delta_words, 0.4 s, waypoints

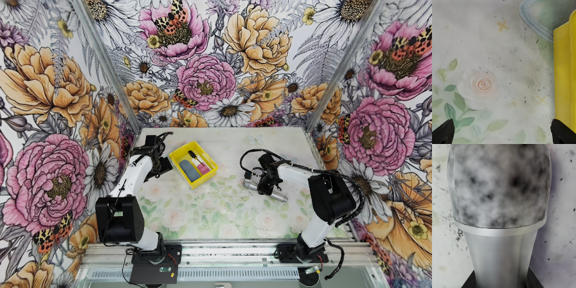R 237 884 426, -14 99 7, 42 0 91, 37. L -279 759 452, -15 96 25, 85 0 52, 92. Camera 902, 0 77 64, 100 0 0

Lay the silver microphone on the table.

R left 2 tipaway 0 close 7 L down 1 tipaway 0 open 1
